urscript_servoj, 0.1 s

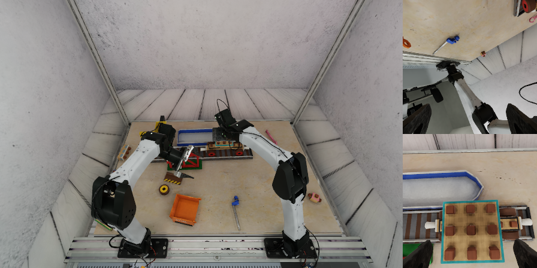R joints 33 119 111 -48 18 26, 475 -61 184, 62 2 -79, 2 -100 -1, 92. L joints -16 93 80 -67 56 -73, 264 81 224, -13 -82 -55, 82 -41 41, 91. Camera -125 54 880, 66 1 -75, 0 -100 -1
servoj([0.5828, 2.0828, 1.9406, -0.8343, 0.3226, 0.4508]) # right
rq_move(2) # right
servoj([-0.2760, 1.6208, 1.3925, -1.1644, 0.9800, -1.2726]) # left
rq_move(3) # left

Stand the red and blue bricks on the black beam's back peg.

servoj([0.5889, 2.0647, 1.9461, -0.8682, 0.3176, 0.4559]) # right
rq_move(0) # right
servoj([-0.2056, 1.5517, 1.5132, -1.2701, 0.8777, -1.0954]) # left
rq_move(0) # left
